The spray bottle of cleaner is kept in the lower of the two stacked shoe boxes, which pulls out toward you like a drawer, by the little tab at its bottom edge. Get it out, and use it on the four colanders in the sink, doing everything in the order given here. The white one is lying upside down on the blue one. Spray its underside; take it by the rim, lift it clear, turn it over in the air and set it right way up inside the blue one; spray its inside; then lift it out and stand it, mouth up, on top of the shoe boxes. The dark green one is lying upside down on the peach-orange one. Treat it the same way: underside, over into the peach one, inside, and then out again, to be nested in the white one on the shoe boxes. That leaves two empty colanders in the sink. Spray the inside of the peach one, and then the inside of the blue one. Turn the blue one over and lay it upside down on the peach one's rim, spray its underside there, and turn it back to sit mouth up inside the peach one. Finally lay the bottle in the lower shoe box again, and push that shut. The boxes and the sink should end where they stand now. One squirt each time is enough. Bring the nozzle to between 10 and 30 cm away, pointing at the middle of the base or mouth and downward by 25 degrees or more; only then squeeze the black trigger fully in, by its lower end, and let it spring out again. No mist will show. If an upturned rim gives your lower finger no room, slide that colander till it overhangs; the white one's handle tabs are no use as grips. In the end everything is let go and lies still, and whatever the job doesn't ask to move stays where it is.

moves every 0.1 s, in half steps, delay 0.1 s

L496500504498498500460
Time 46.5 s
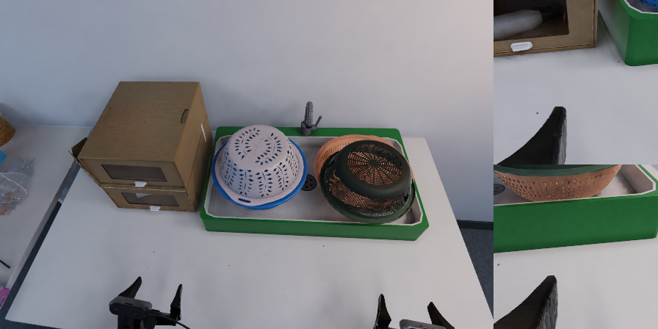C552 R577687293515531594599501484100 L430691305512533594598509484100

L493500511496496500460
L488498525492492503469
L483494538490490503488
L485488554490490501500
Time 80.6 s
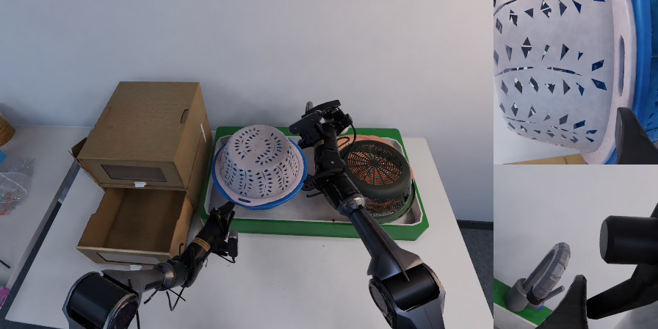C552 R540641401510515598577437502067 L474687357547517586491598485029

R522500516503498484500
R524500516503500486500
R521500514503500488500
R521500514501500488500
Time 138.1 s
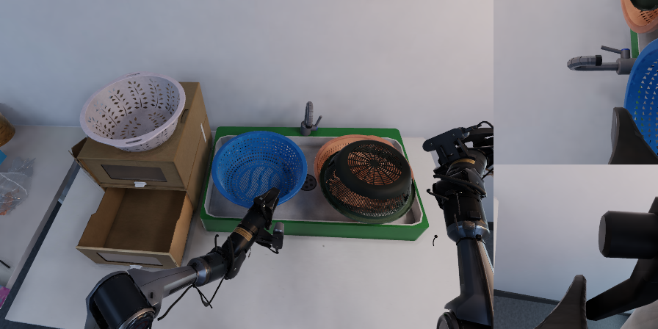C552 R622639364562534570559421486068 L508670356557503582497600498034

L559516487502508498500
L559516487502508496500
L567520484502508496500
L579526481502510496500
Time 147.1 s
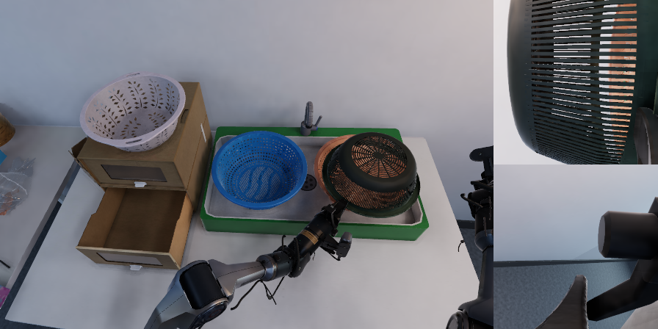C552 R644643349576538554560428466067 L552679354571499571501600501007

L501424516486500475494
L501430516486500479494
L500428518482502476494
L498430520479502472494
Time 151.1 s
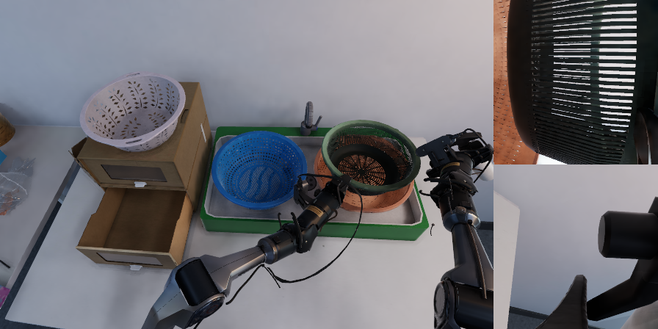C552 R626657378554534577561421493067 L554668363568506573502400506007

R486512527500492500500 L494558501491502515494
R490510523500492500500 L494554501493502515494
R492510521500494500500 L494552501495502514494
R492510519 L494548501495502512494
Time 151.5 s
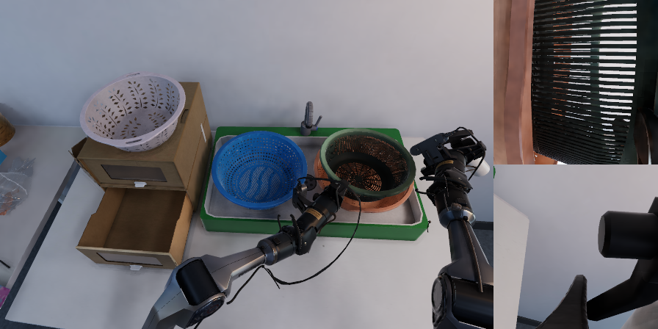C552 R625658381551534579561421495067 L553672363568510573505401509007

R493508515 L494548501495502512494
R497506510 L494548501495502512494
R499506508 L494548501495502512494
R501504506 L494542501497502512494
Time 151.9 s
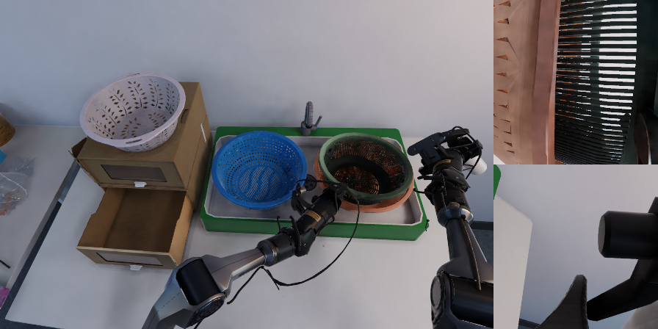C552 R624659382550534579560420496067 L553675362567512573506401511007

R501504506 L496536500497502512494
R500502504 L496532502499502510494
L496530502499502510494
L496530502499502510494
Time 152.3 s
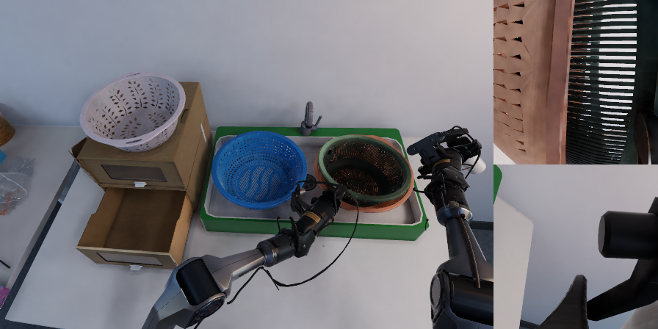C552 R624659383550534580560420496067 L553676362567513573507401512007

L496530502499502510494
L498526502499502510494
L500518500499502508494
L500508498
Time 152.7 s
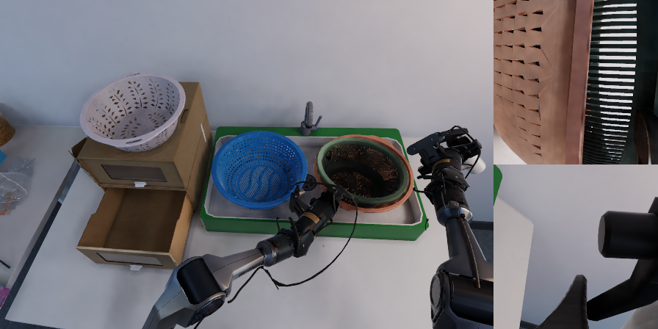C552 R624659383550534580560420496067 L552679362567516572510401512007

L502506498
L500504500
L500504500
L500504500
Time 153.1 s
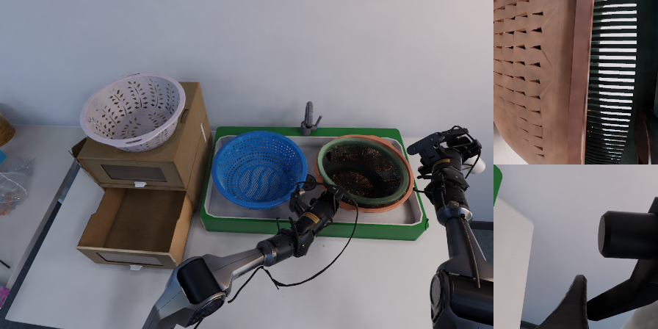C552 R624659383550534580561421496067 L552679362567516572511401511007

L500504498
L500504498
L500504498
L500506500
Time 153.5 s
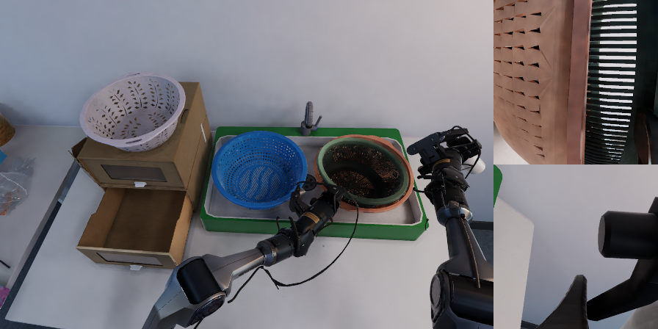C552 R624659383550534580561421496067 L552679362567516572512401511007

L500504500
L500504500
L500504500
L500504500
L502504498
L502504498
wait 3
L500502500500500500514
L500502500500500500510
L500502500500500500507
L498494502
L498492504
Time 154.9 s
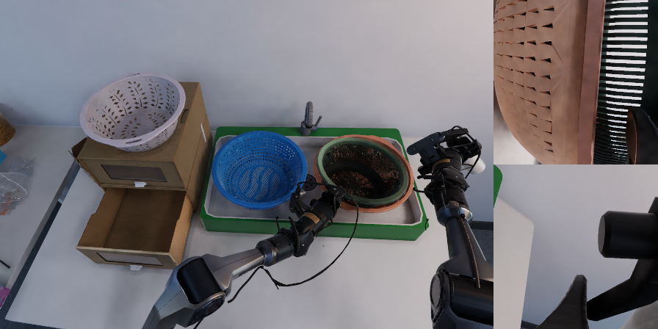C552 R624659383550534580561421496067 L552680362568518571513402513017

L498492502
L498494504504498498514
L500494504504498498514
L500496504504498498508
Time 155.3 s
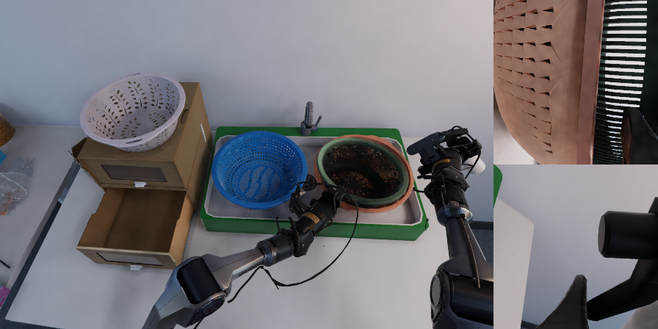C552 R624659383550534580561421496067 L552680362567517572512402513029

L502498504
R500500500500498500479 L502498504
R500500500500498500479 L504496502
R498500500500498500487 L504492502
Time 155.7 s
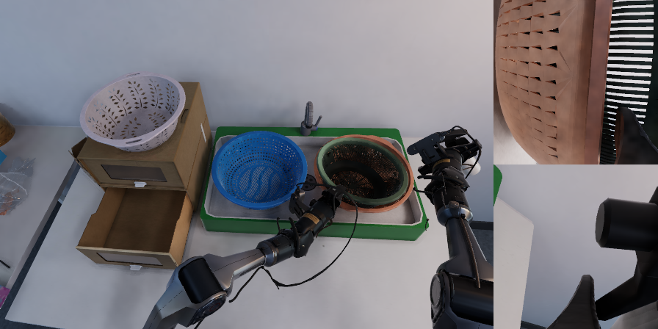C552 R624659383549534580561421496053 L552682362567518572512402513030

R498502500500500500494 L504490502
R500502498500500500494 L504488502
R500502498500500502494 L502486502
R500502498500500500504 L502488502
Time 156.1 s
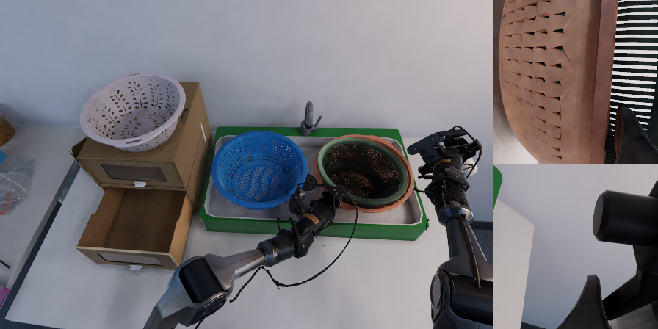C552 R624659383549534580561421496053 L552681363567517572512402513030

L502492502
L502494500
hold
hold
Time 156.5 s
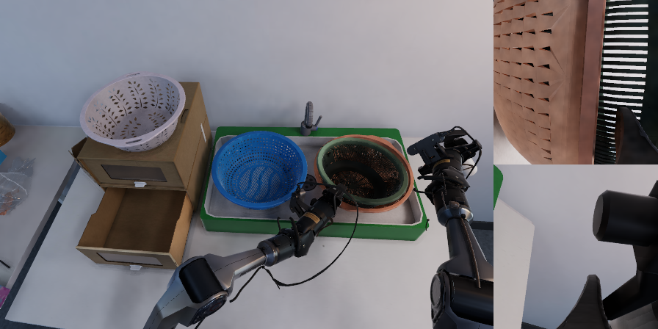C552 R624660383549534580561421496053 L553680363567516572511401512030

hold
hold
hold
R500498500500500500514
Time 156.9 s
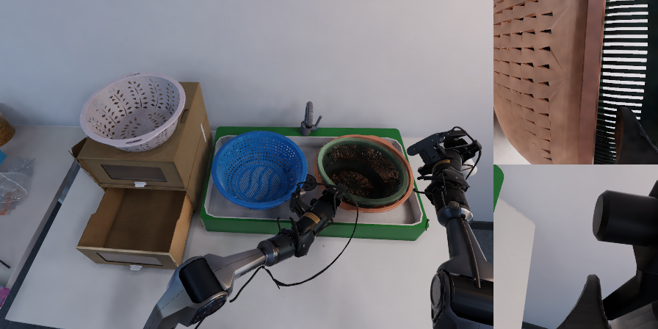C552 R624660383549534580561421496053 L553680363567516572511401512030

R500498500500500500514
R500498500500500500509
hold
hold
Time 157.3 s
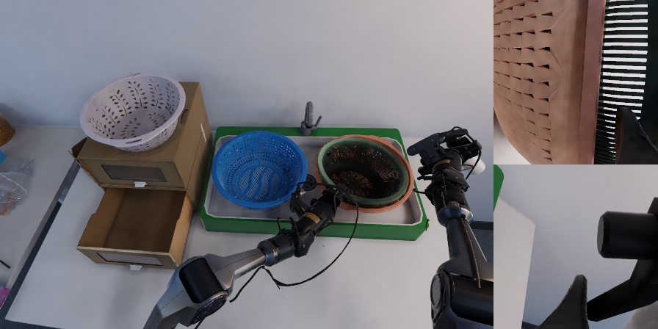C552 R624660383549534580561421497067 L553680363567516572511401512030

hold
hold
hold
R509496493502504502500 L500500500498500500470
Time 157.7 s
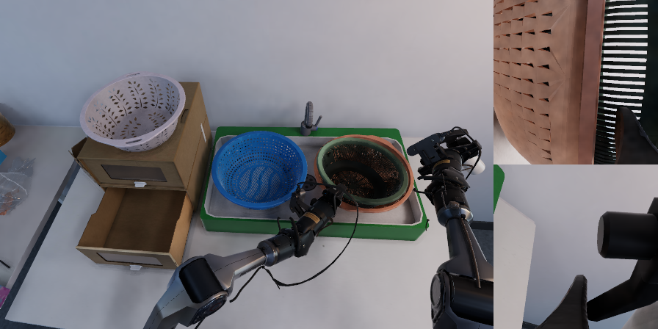C552 R624660383549535580561421497067 L553680363567516572511401512030

R519496486502506504500 L500500500500500500470
R538496472503512508500 L500492500502500498484
R547496466503516510500 L500488500503500494494
R547498464501516510500 L500484500505500493494
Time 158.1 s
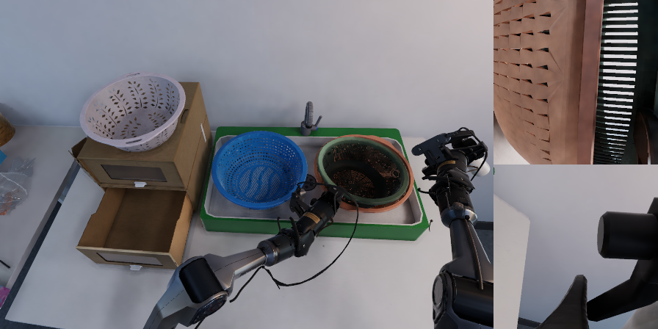C552 R628659380552535578563423492067 L553680363567515573511401511007

R530502475501512506500 L500488498503500494494
R526504478499510506500 L498484498507500491494
R524504478499510506500 L496476500509498489494
R524502478498510504500 L498472500511498489494
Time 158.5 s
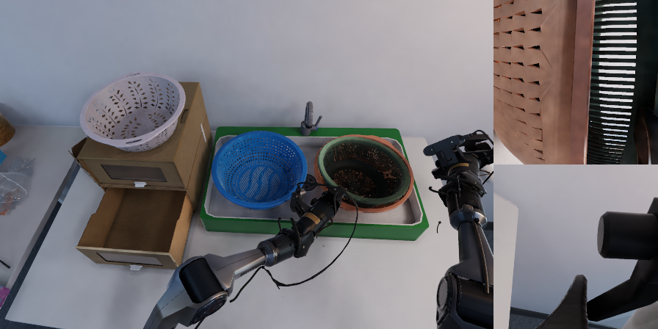C552 R633659377555536576566425488067 L553679363568512573508401508007

R522502480500510504500 L498470500511498489494
R520502482500508504500 L498474500509500489494
R517504484500506504500 L500480498507500491494
R515504485498506502500 L500482498505500491494
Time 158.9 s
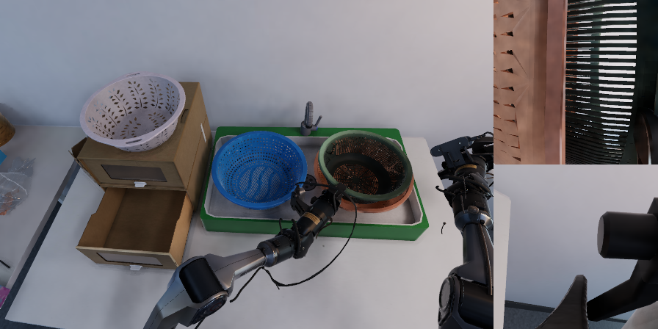C552 R636658375557537574566427485067 L553675363568506573504400504007

R513504485498506502500 L498482498507500491494
R513504487498506502500 L498480498507500491494
R509504489 L498482498505500493494
R507504491 L498486500504500496494
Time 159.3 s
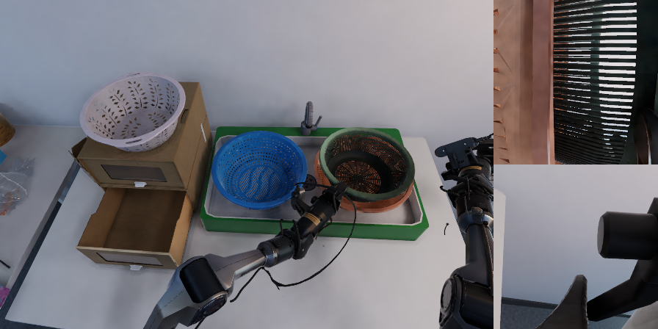C552 R638659373558537572567427484067 L553674363568502573502400501007

R503502494 L498490500
R501502494 L498490500
R501502494 L496490500
R502502496 L496490500
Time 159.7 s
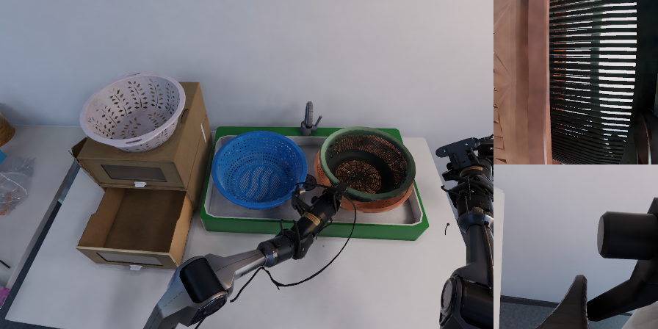C552 R638658373558537572567428484067 L553674363569502573502400501007

R502502496 L496492500
R502502498 L496492502
L498492502
L498492500
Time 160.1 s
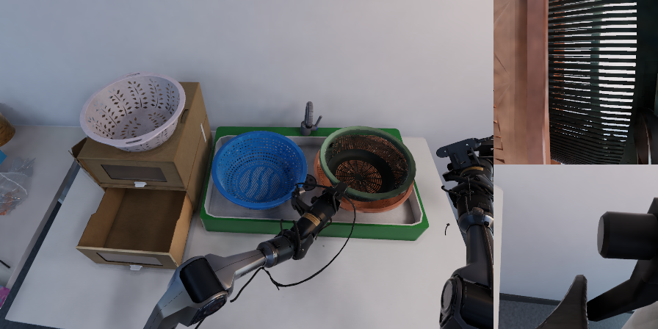C552 R639659372559538571567428483067 L553674363568501573501400500007

L498494502
L498494502
L498494500
L498494500
L498496502
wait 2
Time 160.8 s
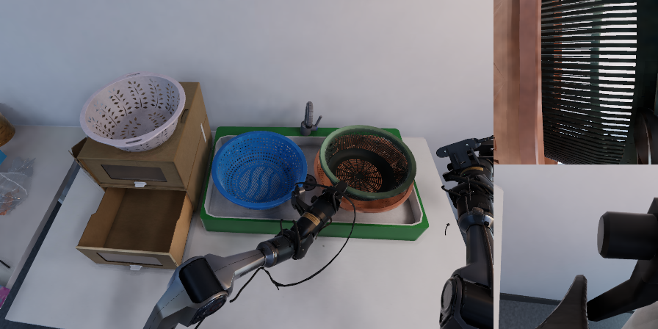C552 R639659372559538571567428483067 L553672363568500573501400500007

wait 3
L500486500
L500468498
L492442503
L484424505500498500494
L485434507
R494504505 L473436512
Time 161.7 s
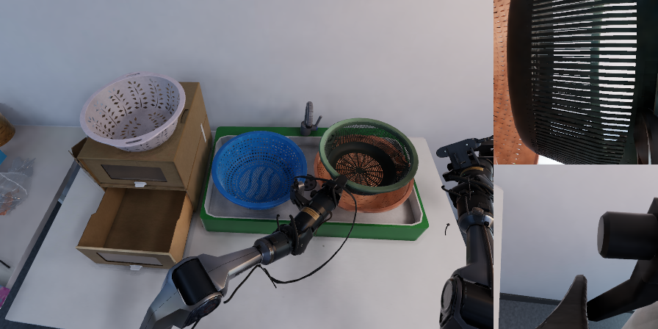C552 R639659372559538571567428483067 L551662364568499574500400498007

R489506509498498498500 L463440515500498500494
R483506514496498498500 L455438518500496500494
R481506514496498498500 L465456513
R470512525492496497500 L461462514
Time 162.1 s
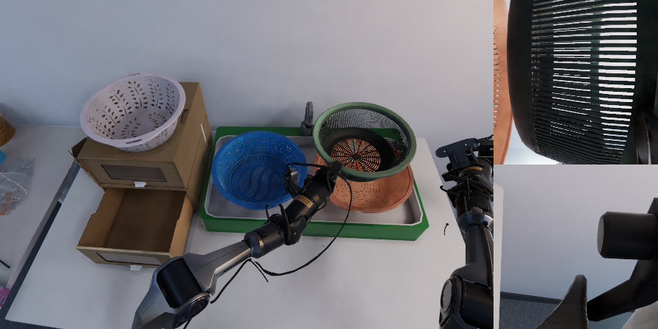C552 R638659373559538571566427484067 L544650367566495575497400496007

R461518534490494495500 L455464514498498504494
R451522541485492493500 L447460515498498504494
R463520533488494495500 L461468512
R464518529490496495500 L457466512498498502494
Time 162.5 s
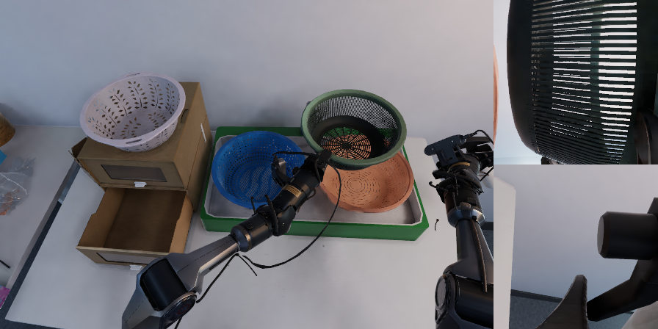C552 R632661377558541570564424491067 L536642369564495577497400495007

R466518529490496497500 L451464512498498502494
R461520532490496495500 L445460511498498502494
R468516525491496495500 L459472508
R476514520494496497500 L455470508498498502494
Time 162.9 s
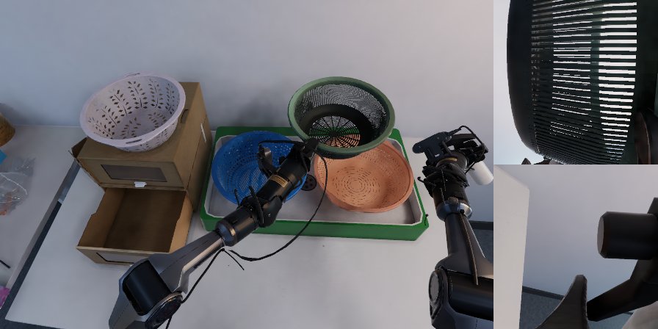C552 R627663380558543569563423495067 L528634372562493578497400493007

R482510518496496496500 L449470511498498502494
R484508518496496496500 L441466509498498502494
R483508514496496496500 L456474506
R487508511 L451474508498496502494
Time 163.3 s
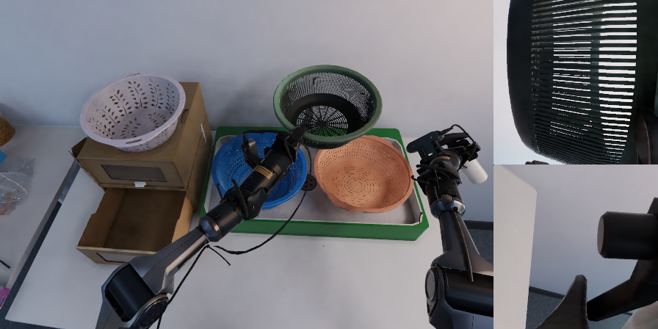C552 R625664382558544569562422497067 L518627374560491580496400492007

R491506509 L445474509496494502494
R493506509 L435472510496494502494
R493506509 L451480508496496502494
R493506509 L449480509496494502494
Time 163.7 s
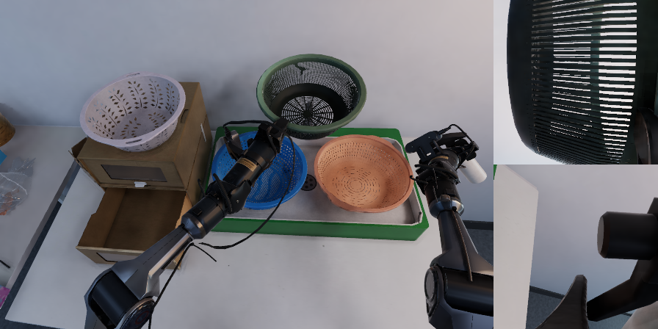C552 R625664382558544569562422498067 L508621376557490582496400491007

R495504509 L443478509496492502494
R496502504 L433474510496490504494
L447482509496492502494
L444482507496492502494
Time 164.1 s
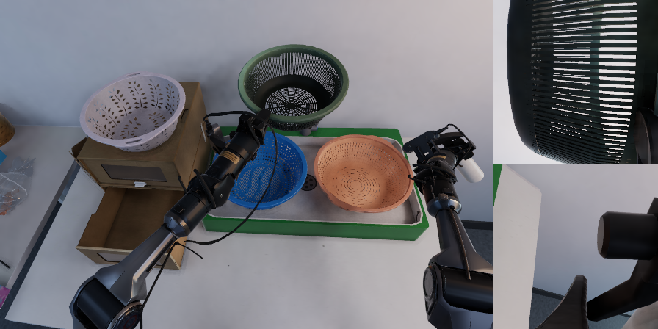C552 R624664383557544569562422498067 L498615377552490585497400491007

L440480505496490502494
L430474504496490502494
L446482505496492502494
L444482503496492500494
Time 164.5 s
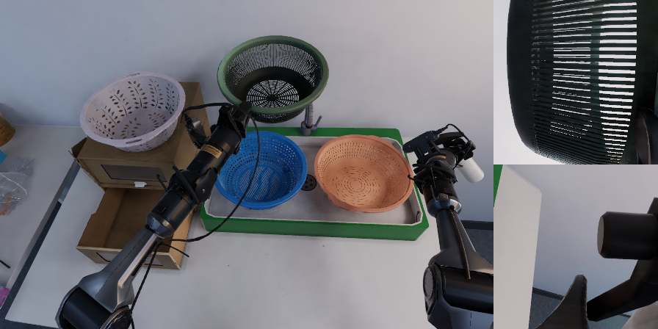C552 R624664383558544569562421499067 L488610378547490588498401490007

L440480503494490501494
L430472502496488500494
L446478501496490500494
L444474497498490500494
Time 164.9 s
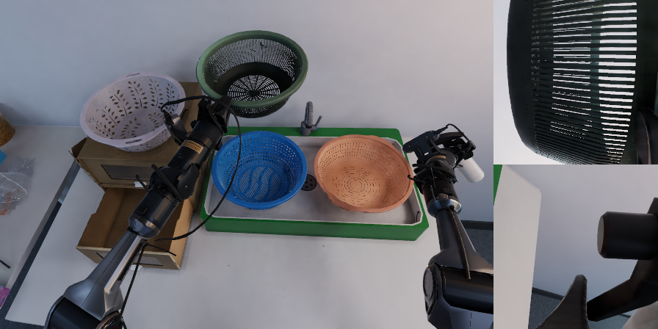C552 R624664383558544569562421499067 L477606379541491591499400490007

L437472496496488500494
L427468495496486500494
L444476497498490500494
L443478495498488498494
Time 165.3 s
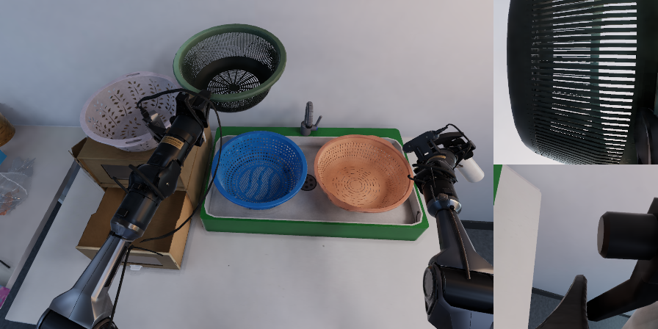C552 R624664383558544569562421499067 L466600378535491593499400490007

L435480494496488498494
L423478493494486499494
L441482495496488500494
L441486493496488500494
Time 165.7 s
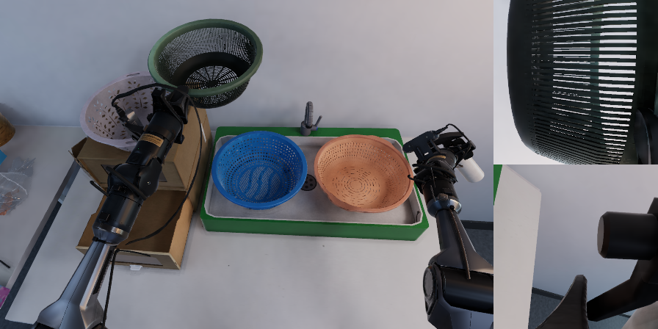C552 R624664383558544569562421499067 L455597377527491596500400491007

L435492492494486501494
L419494491492482501494
L439496493492486499494
L439500493492484499494
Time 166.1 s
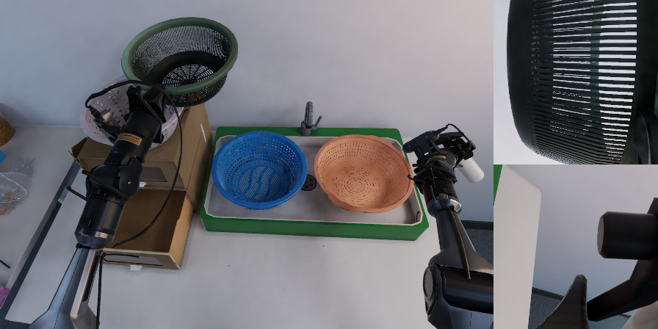C552 R624664383558544569562421499067 L443595375518493598501400493007

L431502492492482499494
L417504491492478499494
L437504494492484499494
L439514493492484499494
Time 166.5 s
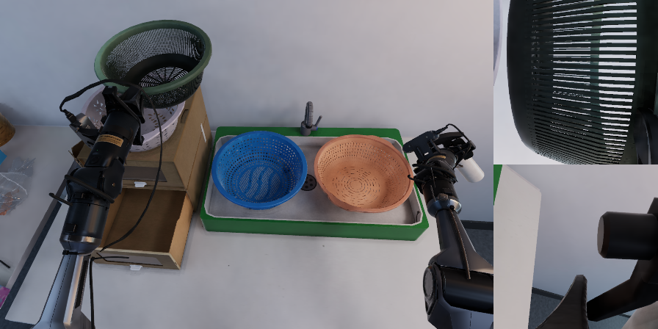C552 R624664383558544569562421499067 L431594374507495600501400495007

L431524492490482499494
L419530489490478497494
L441528493492482499494
L460550500492488499494
